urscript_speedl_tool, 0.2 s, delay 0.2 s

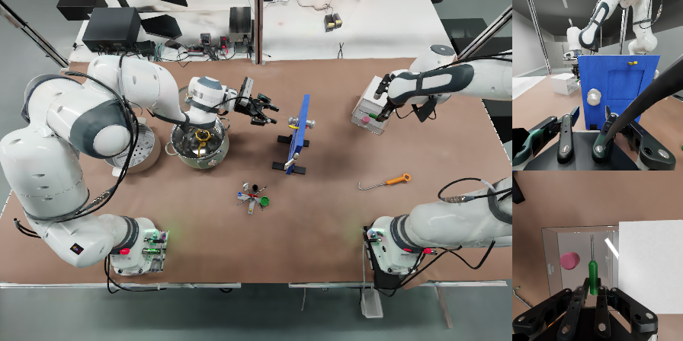R 574 820 566, -1 100 -2, 52 2 85, 17. L 76 730 514, 94 28 -20, -20 0 -98, 56. Camera 935, -1 94 35, 100 1 0

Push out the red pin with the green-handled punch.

speedl(in_tool([0.003, 0.002, 0.001, 0.00, 0.00, 0.00]), a=5) # right
rq_move(255) # right
speedl(in_tool([0.000, 0.000, 0.000, 0.00, 0.00, 0.00]), a=5) # left
rq_move(88) # left
